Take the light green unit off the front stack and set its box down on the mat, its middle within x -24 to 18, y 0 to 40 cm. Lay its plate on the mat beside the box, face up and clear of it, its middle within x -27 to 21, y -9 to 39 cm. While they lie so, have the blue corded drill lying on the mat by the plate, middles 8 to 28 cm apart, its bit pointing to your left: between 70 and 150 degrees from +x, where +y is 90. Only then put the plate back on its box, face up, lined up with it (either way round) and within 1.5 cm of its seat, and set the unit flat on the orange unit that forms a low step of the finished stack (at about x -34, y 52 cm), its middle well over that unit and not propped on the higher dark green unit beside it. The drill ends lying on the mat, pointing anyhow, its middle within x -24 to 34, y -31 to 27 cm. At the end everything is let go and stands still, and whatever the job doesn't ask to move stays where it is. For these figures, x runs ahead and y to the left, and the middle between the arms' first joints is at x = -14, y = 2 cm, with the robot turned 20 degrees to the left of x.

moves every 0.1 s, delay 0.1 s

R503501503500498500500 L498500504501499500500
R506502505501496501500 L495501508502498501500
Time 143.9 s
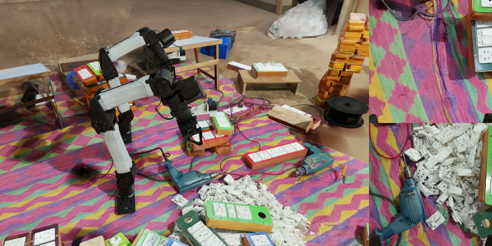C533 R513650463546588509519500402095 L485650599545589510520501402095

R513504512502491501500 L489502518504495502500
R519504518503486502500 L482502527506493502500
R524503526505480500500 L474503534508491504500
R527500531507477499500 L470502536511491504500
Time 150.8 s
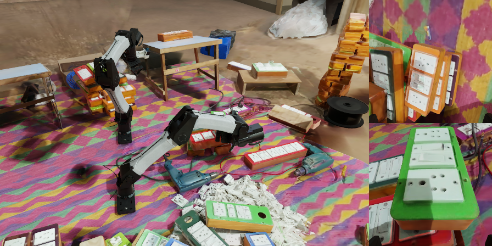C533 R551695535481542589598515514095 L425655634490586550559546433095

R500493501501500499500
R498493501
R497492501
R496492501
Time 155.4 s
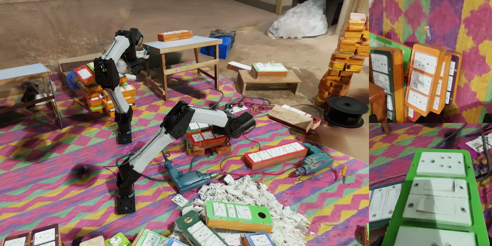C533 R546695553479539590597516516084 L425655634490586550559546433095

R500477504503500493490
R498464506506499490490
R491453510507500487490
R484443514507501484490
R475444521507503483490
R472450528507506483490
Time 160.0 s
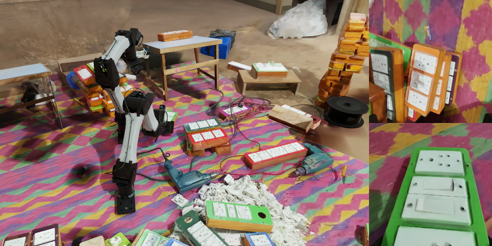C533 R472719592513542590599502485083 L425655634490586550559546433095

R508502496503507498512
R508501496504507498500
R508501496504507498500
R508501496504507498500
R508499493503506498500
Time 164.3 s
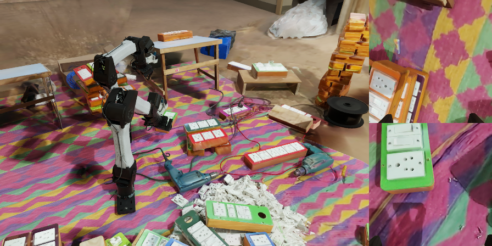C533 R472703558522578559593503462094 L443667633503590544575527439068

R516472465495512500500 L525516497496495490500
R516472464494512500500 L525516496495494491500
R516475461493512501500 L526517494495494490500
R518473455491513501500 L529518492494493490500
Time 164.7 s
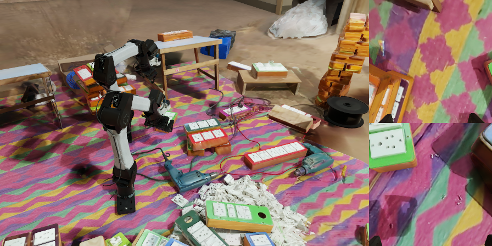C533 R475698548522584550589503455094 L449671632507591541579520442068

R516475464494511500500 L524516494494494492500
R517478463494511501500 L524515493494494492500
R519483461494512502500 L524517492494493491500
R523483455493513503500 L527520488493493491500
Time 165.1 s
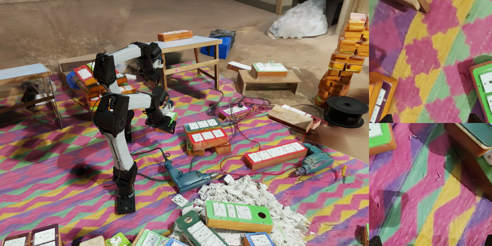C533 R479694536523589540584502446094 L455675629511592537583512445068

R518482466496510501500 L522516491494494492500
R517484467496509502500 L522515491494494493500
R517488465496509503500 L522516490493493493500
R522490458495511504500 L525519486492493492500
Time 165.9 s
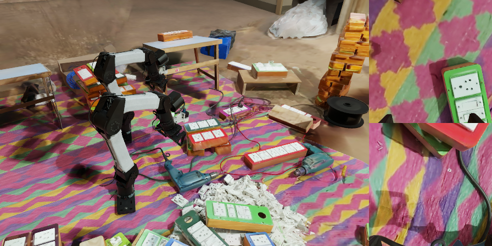C533 R490693514518596523570504428094 L465684623517594530588499453068

R518491467496506503500 L519517485492494494500
R515495467494505504500 L518517484492493495500
R515499465493506506500 L518517483492493495500
R519500459492508507500 L519519480491493495500
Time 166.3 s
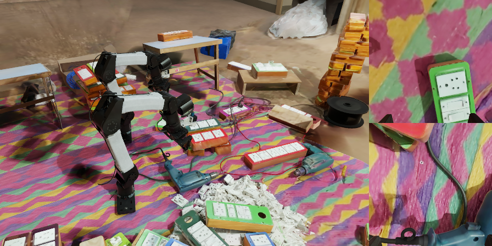C533 R497692504516597518562504422094 L469688619520595526590492458068

R516499466493506505500 L516517483492494496500
R515500466493506505500 L514516483492493496500
R515500464493506506500 L514516483492493496500
R518500461492507507500 L514517481491494497500
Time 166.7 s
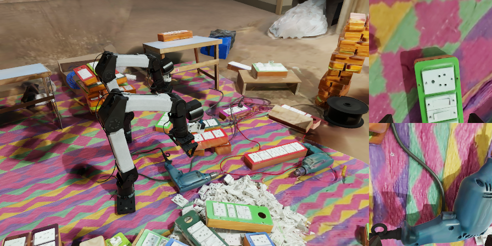C533 R503692494510599511555504416094 L472692614522595522592487464068

R514500466493506506500 L512515484492495498500
R510503473493504505500 L511513486493495498500
R507505476494503504500 L509512486494495498500
R508506477494503504500 L508512486494496499500
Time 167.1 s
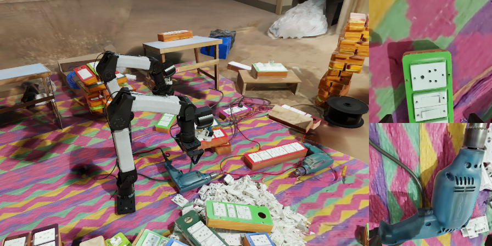C533 R507694486504600507549504413094 L475695611523596518593484468068

R508505479494503503500 L507511488494497499500
R507503481494502502500 L506509490495497500500
R506502483494502502500 L505509490495498500500
R505503484494502502500 L505510489495498500500
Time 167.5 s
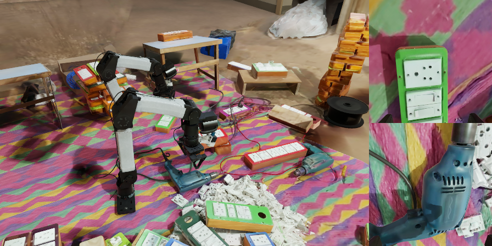C533 R509696483501600506546505411094 L476696609524596517594482471068

R505504485494502502500 L504510489495498500500
R504505485494501502500 L504510488495498500500
R504504486495501501500 L504509489495498500500
R504501487495501500500 L504508491496499501500
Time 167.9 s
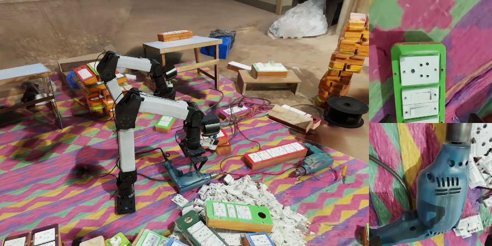C533 R510698481498600505545505411094 L477697607524596516594481473068

R503500489495501499500 L503507493496499501500
R503499490495500499500 L503507494496500501500
R503499490495500499500 L502506494497500501500
R503499490495500499500 L502505494497500501500
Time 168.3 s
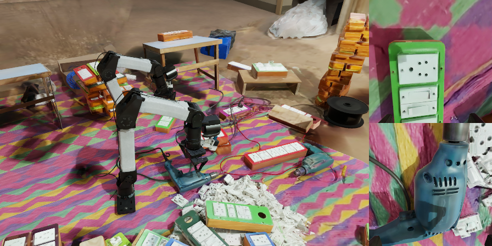C533 R510698481498600504545504411094 L477698607524596515595480474068

R503499490496500499500 L502505494497500501500
R503499490496501499500 L502505494497500501500
R503499490496501499500 L502505494497500501500
R503499491496501499500 L502505494497500501500
R503499491496501499500 L502505494497500501500
R503500491496501499500 L501505495
R503499491496501499500 L501503497
R503499491496501499500 L500502498
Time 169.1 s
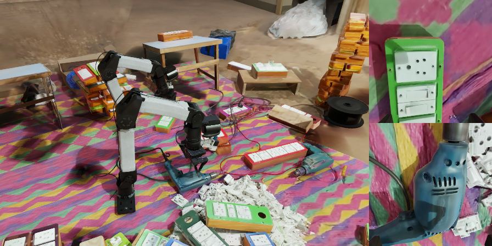C533 R510698481498600504545504411094 L478699606523596513595480475068

R503499491496501499500 L500502499
R503499491496501499500 L500501499
R503499491496501499500
R502499492496501499500
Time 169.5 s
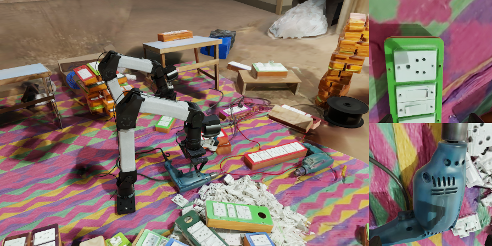C533 R510698480499600503544503410094 L478699606523596513595480475068

R502499494497500500500
R501499496
R501499497
R500500498
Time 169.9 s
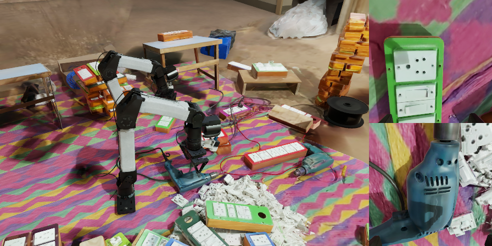C533 R511698479499600501544501410094 L478699606523596513595480475068

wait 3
R500509502499501499500 L498510499498501504500
R501519505499502498500 L497520498496502508500
R500526505499502498500 L495529497494504512500
R497531503499503499500 L493533497494504514500
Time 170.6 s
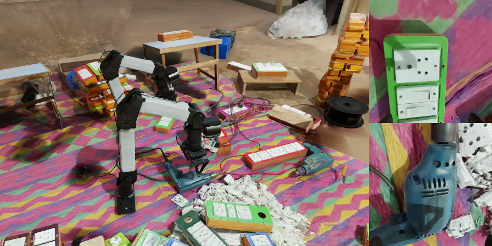C533 R511701478500600500543500410094 L477704605516598509596486475068

R498532504 L492530496494504513500
R500533504 L492527496495504512500
R501534504 L492521497496504509500
R501533504 L492518497496503508500
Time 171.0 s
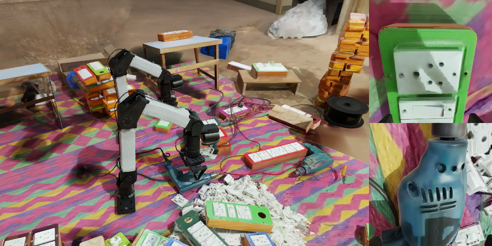C533 R509710478499600499542500409094 L476713604504600502597496475068

R501531504 L492514497497503507500
R501529504 L492512497497503507500
R501524504 L493510498497503506500
R501520504 L493510497497503506500
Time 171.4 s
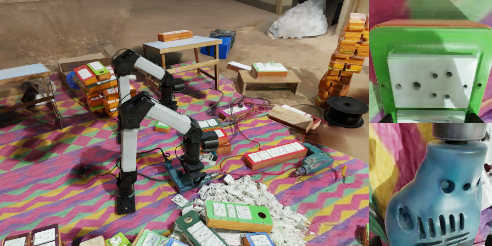C533 R509718478499600500542500409094 L475716604500600500597500474068

R500515504 L492511497497503506500
R499513503 L491512497497503506500
R497510503500501500460 L491512497497503506460
R496509503500501500460 L491512497497503506460
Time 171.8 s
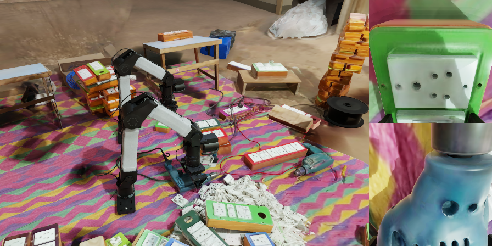C533 R511720479501600500542500409076 L475716604499600499597500474056

R495508503500501500460 L491510496497503506460
R496507501499501500460 L491510496497503506460
R496507501499501500460 L491510496497503506460
R496507501499501500460 L491510496497503506490
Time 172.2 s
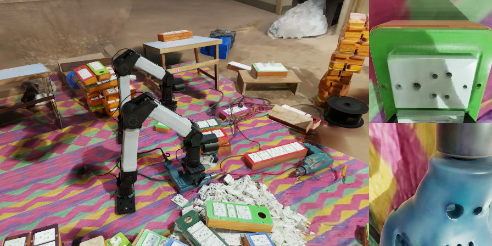C533 R510720479501600501542500409073 L475716604499600499597500474056

R496493503500498498490 L494502498498503503490
R497478506501496497490 L496495499500503500490
R498464509502493495490 L499488500502503497490
R498459509503493495490 L499486501502503496490
R494447513503488495490 L502476502505502492490
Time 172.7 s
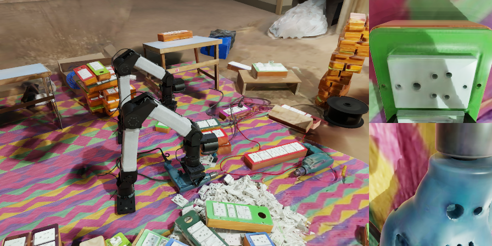C533 R509720479499600499545500411073 L476716604501600500597499474056

R493436516504485493490 L503468503506502488490
R493428521504481491490 L500471498505502490490
R489426523504479491490 L496478493503502494490
R489438517504482493490 L493489491
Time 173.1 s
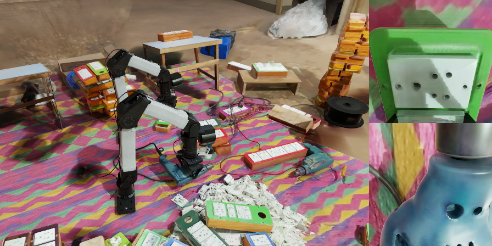C533 R506708484500600499558499418073 L478708605512599506596490473056

R483443516503481495490 L486492480
R478445516503480497490 L480490470498500501490
R476445519503478496490 L475490461496499501490
R476445522504476495490 L473491458495497501490
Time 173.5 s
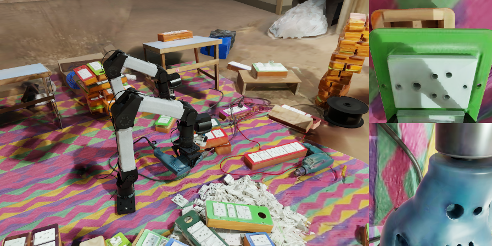C533 R501700489497600498572501430073 L475706597514599505595489470056

R481451517505481494490 L475495465495496502490
R481459514504482495490 L475498464494496502490
R480465514504482496490 L475498463494495501490
R481468515504483496490 L476498464495495501490
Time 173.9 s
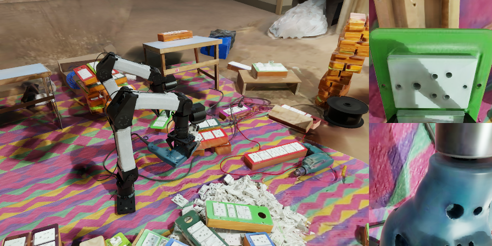C533 R496695494496600498583502444073 L470706585514599501595487470056

R480469517505481495490 L475498463494495501490
R481470518506481494490 L474499463494494501490
R482471516506482494490 L475500466495494502490
R482477517507481494490 L475500466495493502490
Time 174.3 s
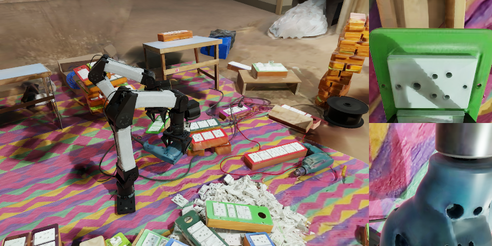C533 R491695500496600496592502460073 L465706572516599496594483470056

R481483517506480494490 L475501465495492502490
R483486515506482495490 L477502471495493502490
R484498515506482495490 L478505474496492502490
R486509516506481496490 L480508474497492502490
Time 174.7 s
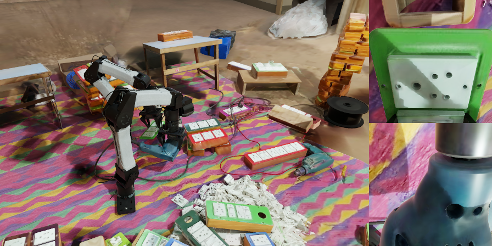C533 R485696505496600496597503477073 L460707561516598491594482472056

R489507514506484495490 L484507480498493502490
R492507515507485495490 L491508486499492500490
R496507516507488495490 L498507492500491498490
R498508515507489495490 L499508492500494497490
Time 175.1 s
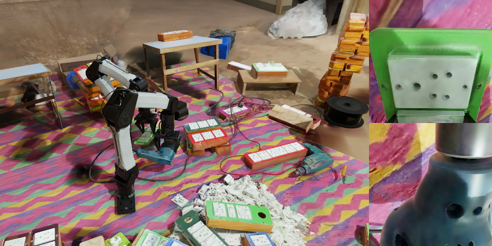C533 R481704507496600496599503490073 L454711554512599489596486475056

R498507514506490496490 L501506494501495497490
R499502512505492496490 L504503498501495497490
R500501511505493497490 L505502500502496497490
R500500510505493497490 L504502502502497497490
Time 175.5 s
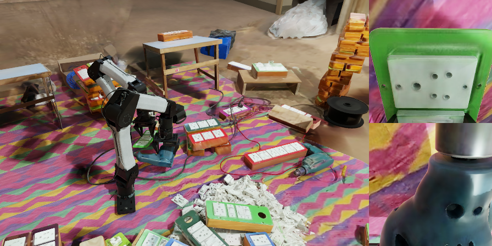C533 R480708509497600497600502496073 L453712551513598487596484477056

R500500509504494497490 L503502502502498497490
R499500508504494498490 L502502503502498497490
R499500508504494498490 L502502503503498497490
R499500508504494498490 L502502503503499498490
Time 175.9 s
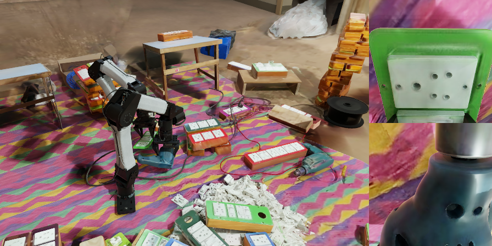C533 R480711510498600497600502499073 L453713550514598487596484478056

R499500508504494498490 L503502503503499498490
R499497508504495498490 L504501504503498498490
R499494507504495498490 L503501504503499498490
R500491507504496498490 L503500505502499498490
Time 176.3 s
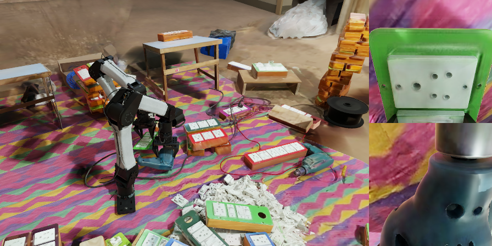C533 R479714510498600497600502501073 L453714549514598487596484478056

R500491506504496498490 L503499505502499497490
R500491506503496498490 L502499505503499498490
R499491505503496498490 L502500505503499498490
R499491505503497498490 L502500505503499498490
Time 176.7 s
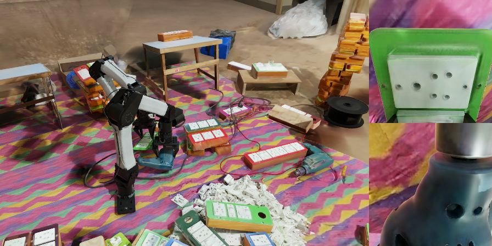C533 R479714510498600497600502501073 L453714549514598488596484478056

R500490505504497498490 L503499506503499498490
R500490505504497498490 L503499506503499498490
R500490505504497498490 L503499506503499498490
R500490505503497498490 L503499506503499498490
R500490505503497498490 L503499506503499498490
R500490505503497498490 L503499506503499498490
R500495506504496497490 L499505508505499502490
R501501508505495497490 L496511510508499506490
R502505508505494496490 L493515511509499509490
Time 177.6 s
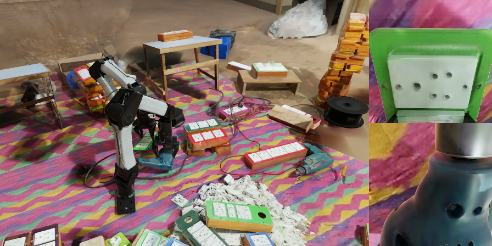C533 R479714511498600498600502503073 L453715550512599489596486478056

R502506508505495497490 L492516511510499510490
R503505508505495497490 L493512510508500508490
R503504508505496497490 L494509509507500506490
R503504508504497497490 L496506508505500504490
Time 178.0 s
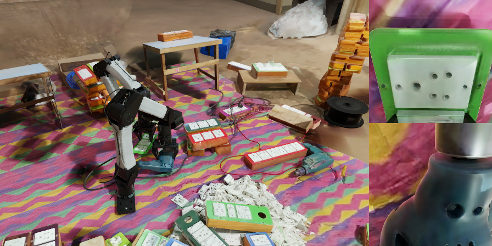C533 R479718511499600499600501505073 L450720551500600497597499477056

R503503507504497498490 L496505508505500503490
R502503507503497498490 L497503508504500502490
R502503507503498498490 L496503508504500502490
R502500507504498498522 L496502507504500502514
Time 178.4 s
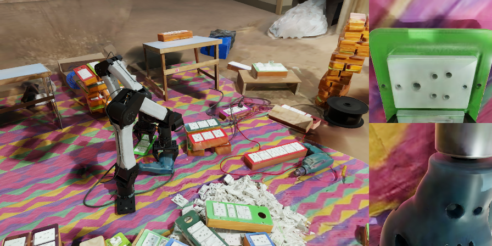C533 R479720511499600499600501506073 L450722552498600499597502477056

R502500506504498498522 L496502507504500502510
R502500506503498498520 L497501507504500501509
R500500504 L497500507503500501500
R499500502 L497500507503500501500
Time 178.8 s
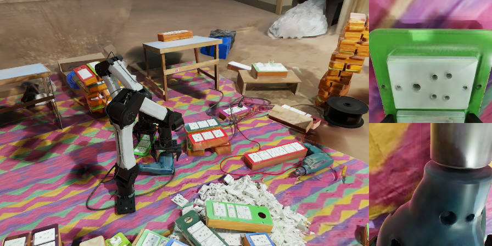C533 R480720512501600501600499507094 L450722552498600499597502477066

R499500502 L497500507503500501500
R499489503505501501500 L501495504501500497500
R498478504508502502500 L505489502498500493500
R499464503512502502500 L509482499495499488500
R499452503514501502500 L511477498493499485500
R502453500516500503500 L509479499494499487500
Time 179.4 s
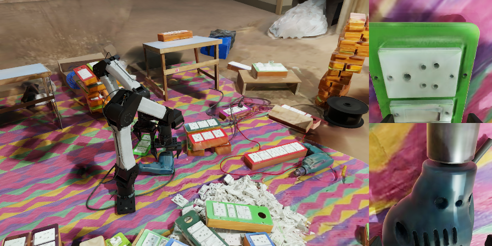C533 R481713513503600508600497506094 L453717550508599492597490478066

R503460498516499505500 L507482500495499489500
R507468498519497507500 L504488503498499493500
R511469502523495507500 L502491504499499495500
R515467507528494506500 L501495505501499497500
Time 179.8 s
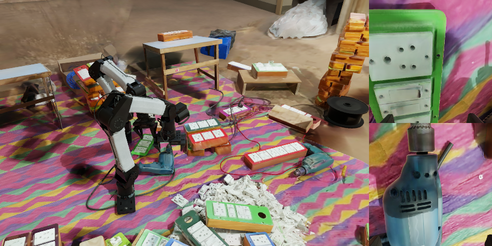C533 R487703511500597523600499503094 L455713549518597486595479479066

R516463511530493505500 L500497505
R516461514532492503500 L499498505
R516460516533491503500 L499498506
R515461516533491503500 L499498506
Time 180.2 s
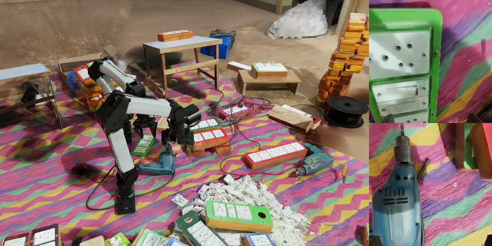C533 R495694511498589546600500504094 L455713548519597485595478479066

R516463516533491504500 L499498505
R515465515532491505500 L499498505
R513467514530491505500 L499499505
R508471513526493504500 L499498505
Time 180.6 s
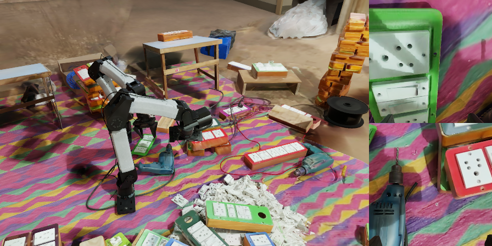C533 R503686513494574567600500509094 L455713549519597486595478479066

R505473512523494504500 L499498505
R503476510521495504500 L499498505
R504477509519496504500 L499498505
R503480507517497504500 L499498505
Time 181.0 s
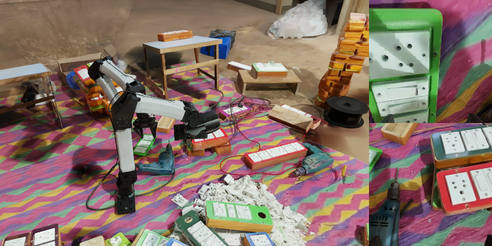C533 R507681515490563577599500513094 L455713549519597486595478479066

R502481507515497504500 L499499505
R501484506513497503500 L498499504
R502485505512498504500 L498500503
R502485504513498504500 L498500503
